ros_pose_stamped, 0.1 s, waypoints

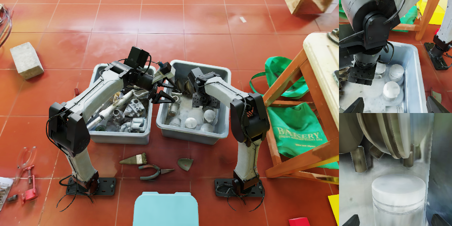R 376 -200 52, 16 -26 -95, -18 -96 23, 81. L 311 -26 254, -17 -89 -41, -98 11 15, 72. Camera -121 -12 903, 47 0 -88, 1 -100 1
right_pose: {position: {x: 0.3761, y: -0.1997, z: 0.0520}, orientation: {x: 0.985, y: -0.080, z: 0.093, w: 0.125}}
right_gripper: {position: 0.0812}
left_pose: {position: {x: 0.3109, y: -0.0261, z: 0.2538}, orientation: {x: 0.590, y: -0.599, z: 0.309, w: 0.445}}
left_gripper: {position: 0.0721}

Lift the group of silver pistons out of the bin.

right_pose: {position: {x: 0.3750, y: -0.2053, z: 0.0363}, orientation: {x: 0.986, y: -0.070, z: 0.087, w: 0.126}}
right_gripper: {position: 0.0824}
left_pose: {position: {x: 0.3109, y: -0.0259, z: 0.2538}, orientation: {x: 0.589, y: -0.599, z: 0.311, w: 0.444}}
left_gripper: {position: 0.0722}
